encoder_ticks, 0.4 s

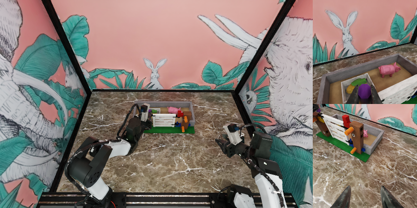R joints -13 40 35 -34 -38 -28, 246 -259 192, 74 45 -51, 52 -85 0, 47. L joints -32 95 37 52 -6 -1, 416 98 180, 92 -38 -11, -38 -93 0, 18. Camera -106 61 884, 64 0 -77, 1 -100 1
1897,2501,2446,1655,1620,1734,47,1679,3129,2469,2637,1977,2041,18

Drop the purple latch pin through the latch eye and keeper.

1897,2501,2446,1655,1620,1734,47,1679,3159,2446,2703,1978,2040,0
